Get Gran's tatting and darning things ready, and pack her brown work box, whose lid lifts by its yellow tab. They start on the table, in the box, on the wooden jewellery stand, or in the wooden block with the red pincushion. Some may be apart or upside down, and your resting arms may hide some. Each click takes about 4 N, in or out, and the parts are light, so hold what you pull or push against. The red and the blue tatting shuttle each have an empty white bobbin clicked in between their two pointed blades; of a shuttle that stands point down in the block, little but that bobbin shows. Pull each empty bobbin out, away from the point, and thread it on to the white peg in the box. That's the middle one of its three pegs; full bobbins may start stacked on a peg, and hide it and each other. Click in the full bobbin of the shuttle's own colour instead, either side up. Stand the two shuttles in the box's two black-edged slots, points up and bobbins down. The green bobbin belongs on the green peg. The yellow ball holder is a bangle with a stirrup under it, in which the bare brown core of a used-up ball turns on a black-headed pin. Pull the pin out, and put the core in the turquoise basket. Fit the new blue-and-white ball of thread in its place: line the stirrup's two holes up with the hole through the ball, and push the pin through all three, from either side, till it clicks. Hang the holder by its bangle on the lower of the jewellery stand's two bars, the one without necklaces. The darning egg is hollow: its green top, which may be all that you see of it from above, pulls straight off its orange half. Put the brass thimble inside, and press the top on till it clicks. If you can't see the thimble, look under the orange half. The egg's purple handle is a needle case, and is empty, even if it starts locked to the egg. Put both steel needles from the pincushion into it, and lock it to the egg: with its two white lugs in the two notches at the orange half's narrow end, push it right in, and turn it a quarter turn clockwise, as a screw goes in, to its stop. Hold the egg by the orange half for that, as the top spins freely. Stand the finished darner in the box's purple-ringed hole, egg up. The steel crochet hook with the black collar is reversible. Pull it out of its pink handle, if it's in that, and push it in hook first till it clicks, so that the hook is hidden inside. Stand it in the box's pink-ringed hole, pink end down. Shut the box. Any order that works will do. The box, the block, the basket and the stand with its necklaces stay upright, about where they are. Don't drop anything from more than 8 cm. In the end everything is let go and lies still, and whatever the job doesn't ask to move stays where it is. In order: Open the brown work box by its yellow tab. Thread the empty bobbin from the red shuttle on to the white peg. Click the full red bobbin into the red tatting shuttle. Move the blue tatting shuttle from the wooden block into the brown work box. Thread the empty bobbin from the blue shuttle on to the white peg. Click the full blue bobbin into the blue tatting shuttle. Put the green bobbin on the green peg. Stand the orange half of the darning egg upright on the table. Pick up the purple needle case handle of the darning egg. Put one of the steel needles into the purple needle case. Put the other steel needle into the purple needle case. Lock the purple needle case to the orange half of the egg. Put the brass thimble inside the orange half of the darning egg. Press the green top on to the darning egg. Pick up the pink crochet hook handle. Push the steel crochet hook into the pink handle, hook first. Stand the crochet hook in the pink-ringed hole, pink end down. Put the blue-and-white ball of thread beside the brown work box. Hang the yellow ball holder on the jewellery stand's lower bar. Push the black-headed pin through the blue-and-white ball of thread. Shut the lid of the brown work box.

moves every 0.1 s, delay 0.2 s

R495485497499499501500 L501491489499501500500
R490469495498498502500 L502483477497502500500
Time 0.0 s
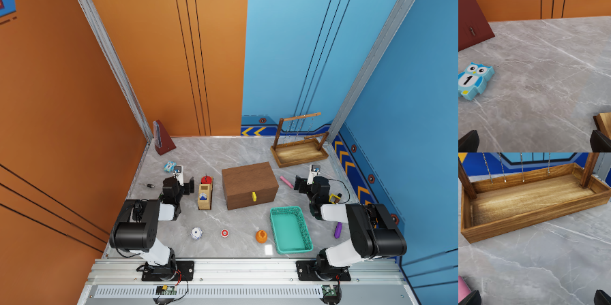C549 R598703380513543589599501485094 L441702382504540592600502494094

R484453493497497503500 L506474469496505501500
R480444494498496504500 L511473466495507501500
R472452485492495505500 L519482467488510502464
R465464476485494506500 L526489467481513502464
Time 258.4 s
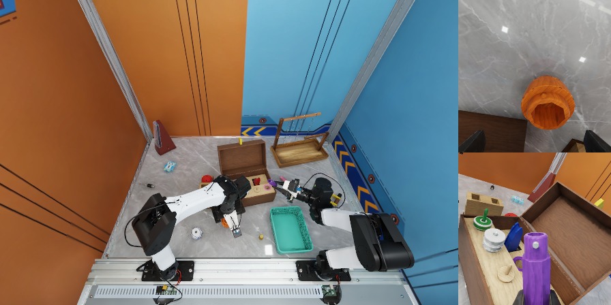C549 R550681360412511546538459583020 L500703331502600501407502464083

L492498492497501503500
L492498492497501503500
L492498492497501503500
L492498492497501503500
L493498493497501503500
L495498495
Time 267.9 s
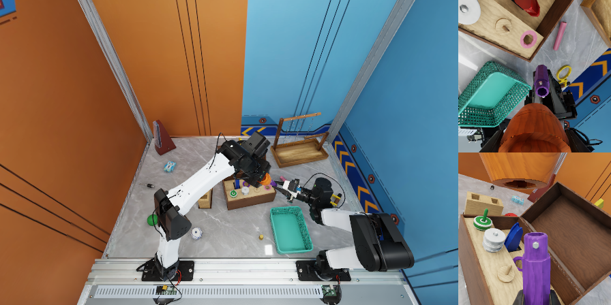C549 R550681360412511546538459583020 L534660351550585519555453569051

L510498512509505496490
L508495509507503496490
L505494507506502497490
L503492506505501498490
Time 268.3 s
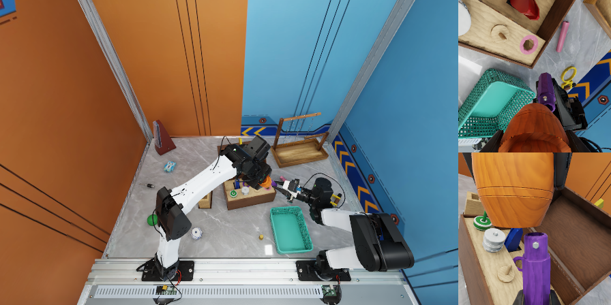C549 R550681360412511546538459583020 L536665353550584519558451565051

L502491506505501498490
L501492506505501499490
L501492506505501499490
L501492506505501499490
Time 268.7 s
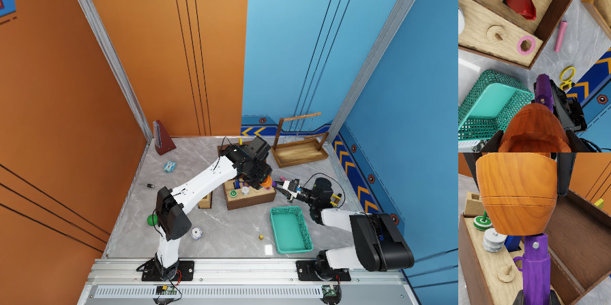C549 R550681360412511546538459583020 L537665353551584519558450564051

L500492506504501499490
L500492507504501498490
L501492506504500498490
L502492505504500498490
L501492504504500499490
L500493504503500499490
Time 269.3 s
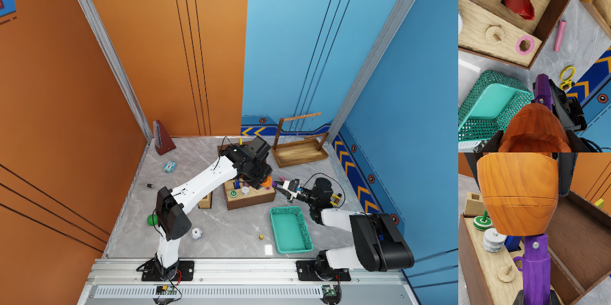C549 R550681360412511546538459583020 L537665353551583520558449563051

L500493504503500499490
L500493504503500499490
L500493504503500499490
L500493504503500499490
L500493504503500499490
L501493503503501499490
L501492504503500499490
L501493503503500499490
L500492503503500499490
L500493504
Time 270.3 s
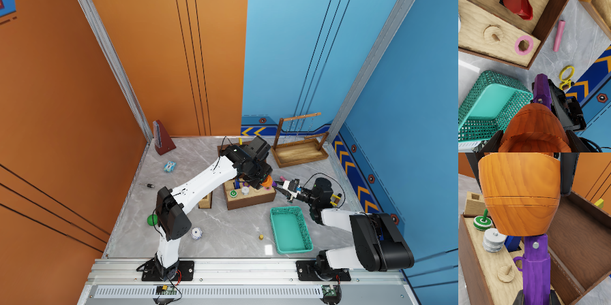C549 R550681360412511546538459583020 L537665353552583520559449563051

L500493504
L500493504
L501494507
L501496510503499499490
L501495509503499499490
L501494508503499498490
L500494508503499498490
L500493508503499498490
L500493507503499498490
L500494506
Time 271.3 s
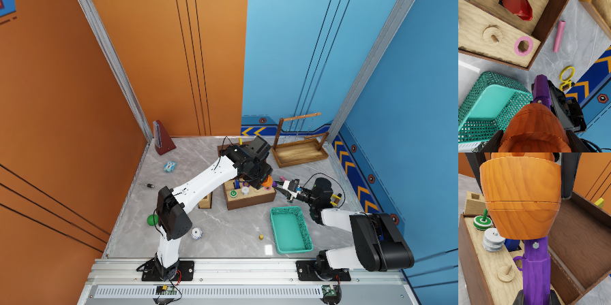C549 R550681360412511546538459583020 L538665354552583520559449563051

L500494506
L499495506
L499495506
L499495506
L499495505
L499495505
L499495505
L499495505
L499495505
L499495505
L498496504
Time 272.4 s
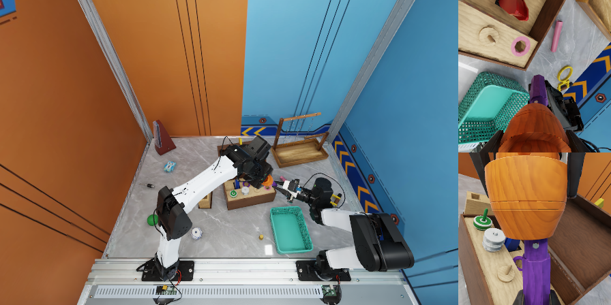C549 R550681360412511546538459583020 L538665354552583520558448562051

L499496503
L499496502
L499496502
L499496502
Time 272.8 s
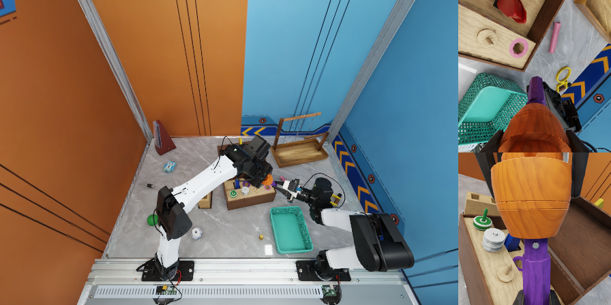C549 R550681360412511546538459583020 L538665355553582521558447562051

L499496502
L499496502
L499496502
L499496501
L500497501
L500497500
L500497500
L503496499
L506496498500501500490
L506496498
L504500497
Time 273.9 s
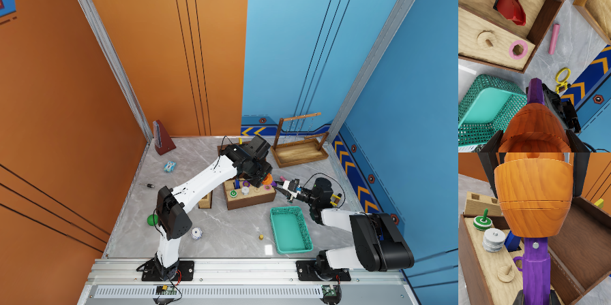C549 R550681360412511546538459583020 L538664356553582522557447562051

L500506495
L499507495498501502490
L500507495498501502490
L500507495498501502490
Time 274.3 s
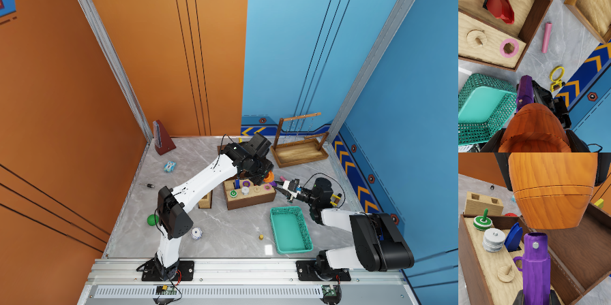C549 R550681360412511546538459583020 L539662357554581523556445561051

L500507494498501502490
L500507495498501502490
L500507495498501502490
L500507495498501502490
L500507494498501502490
L500507494498501502490
L499507495498501502490
L499507496498501502490
L499507496498501502490
L499507496498501502490
L499507496498500502490
L499507495498500502490
L499507495498500502490
L499507496498500502490
L499507496498500502490
L499507496498500502490
L499507496498500502490
L499507496498500502490
L499507496498500502490
L499506496
L499505497
L499503499
L499502500
hold
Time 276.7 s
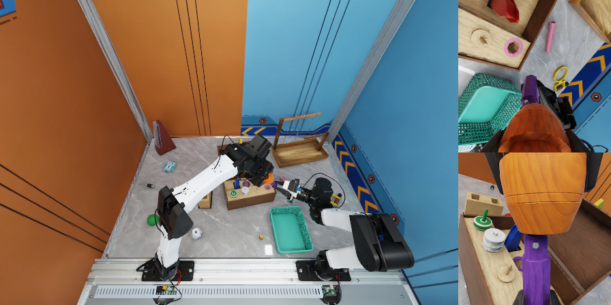C549 R550681360412511546538459583020 L539663356553582522558446561051

hold
L498500500
L495500501
L495500501
L497499500
L499496499
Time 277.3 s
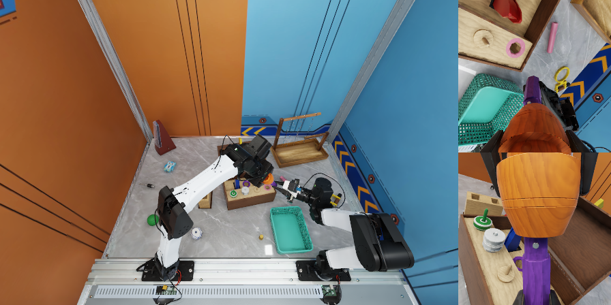C549 R550681360412511546538459583020 L538664355552582522558447562051

L499495500
L499495500
L499494500
L499494500
L499495500
L499495500
L499495500
L499495500
L499494500
L499494500
L499495500
L499495500
L499495500
L499495500
L499495500
L499495500
L499495500
L499495500
L499495500
L499495500
L499495500
L499495500
L501496500
L504498500
L506501501
L507504502
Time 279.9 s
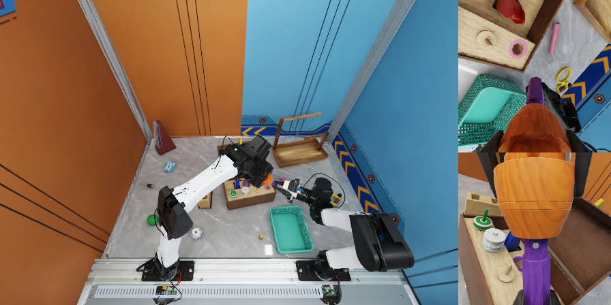C549 R550681360412511546538459583020 L538664355552583522558447562051

L507504501
L509506502
L510509502
L510510502
L510512503
L511514504
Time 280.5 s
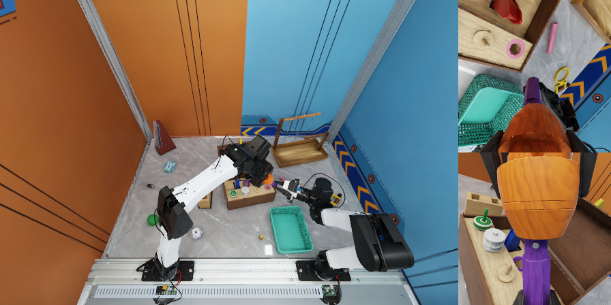C549 R550681360412511546538459583020 L538664356553582522558446561051

L511515504
L512517504
L512520505
L512519505
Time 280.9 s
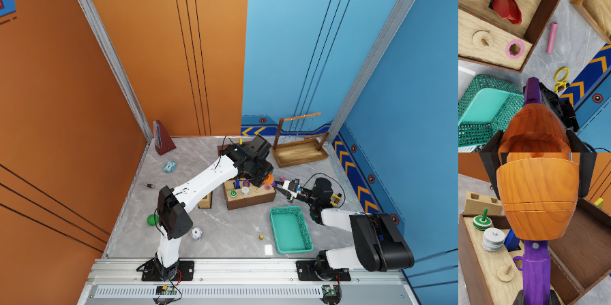C549 R550681361412511547539459583020 L539665356553582522558446561051

L512515505
R499499498 L511514504
R499499498 L511514504
R499499498 L511514504
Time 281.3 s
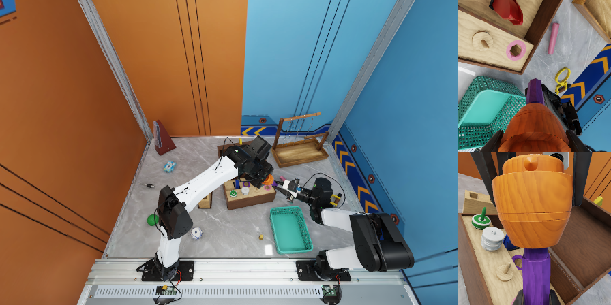C549 R550681361413511547539459583020 L539666356553582522558446561051

R499499498 L511514504
R499499498 L510514504
R499499498 L510514504
R499499498 L510513504
R499499498 L509512504
L508511504
L508511504
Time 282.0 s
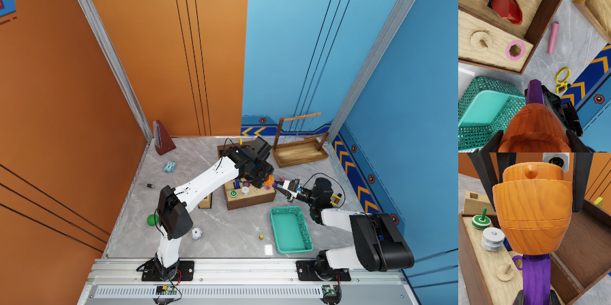C549 R550681361412511547539459583020 L540667356553582522558446561051

L508511504
L508511504
L508511504
L507509504
L500500500
R499498500 L500500500
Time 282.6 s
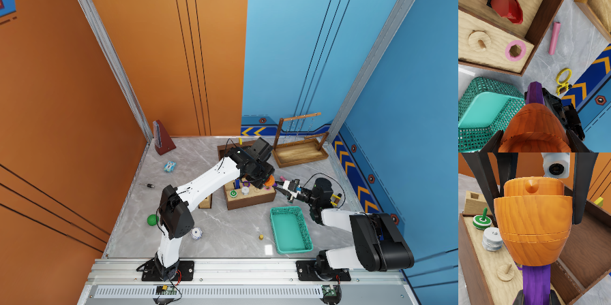C549 R550682360412511547539460583020 L541668356553582522558447562051

R499497500
R499497500
R499497500 L500500501504507502490
R499497500 L499500501509513504490
R499497500 L499500502512519505490
R499497500 L499499502515523506490
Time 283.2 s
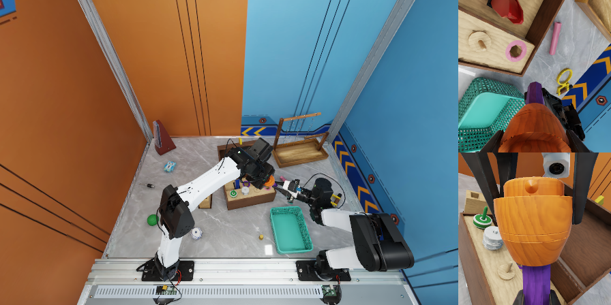C549 R550682360412511547539460583020 L541669356553582521559446560051

R499497500 L499499502516525507490
R499497500 L499500502516525507490
R499497500 L499499502516526507490
R499497500 L499499502516526507490
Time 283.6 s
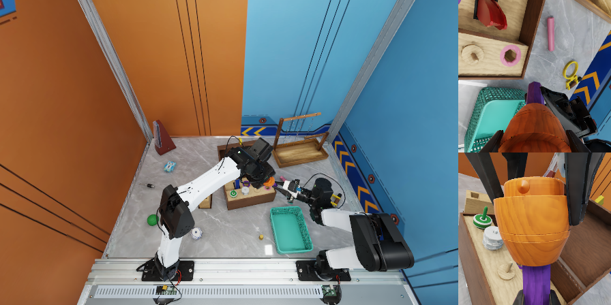C549 R550682360412511547539460583020 L541668356553582521572443540051

R499497500 L500499501516526508490
R499497500 L500499500516527508490
R499498500 L500500501517527508490
R499498500 L501500500517527508490
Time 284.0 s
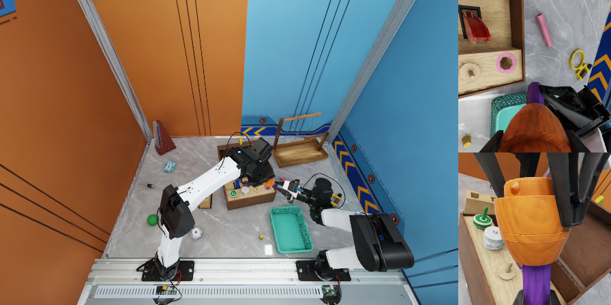C549 R550682360412511547539460583020 L541668357554582521581443514051

L501500500517527508490
L501500500516527508490
L500500500516527508490
L500501500516527508490
